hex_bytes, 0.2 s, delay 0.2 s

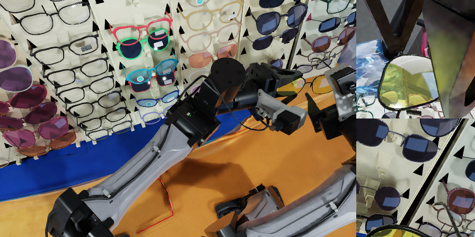R 304 454 234, -10 39 91, 84 -46 29, 77. L 235 460 245, 97 8 24, 5 87 -49, 45. Camera 801, 0 94 35, 100 0 0

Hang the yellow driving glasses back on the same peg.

800800800800800800270800800800800800800948
